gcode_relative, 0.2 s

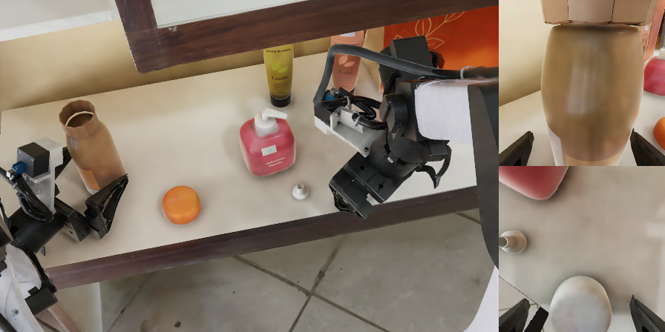R 326 -171 19, 30 21 -93, 57 -82 -1, 92. L 432 180 42, 66 -75 -7, -75 -66 1, 92. Camera -114 33 759, 56 -7 -82, -22 -97 -7

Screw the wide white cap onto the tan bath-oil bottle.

T2 G91 G1 X0.4 Y0.3 Z0.0
